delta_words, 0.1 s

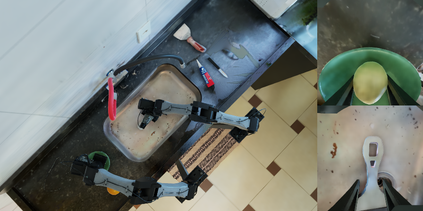R -70 1378 52, -31 91 -26, -83 -13 54, 52. L -324 1212 -206, -13 99 3, 31 1 95, 62. Camera 1409, 0 100 9, 100 0 0

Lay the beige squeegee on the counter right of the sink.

R left 5 down 15 near 1 cw 2 tipright 1 close 1 L left 3 up 7 tipaway 1 tipleft 3 close 41
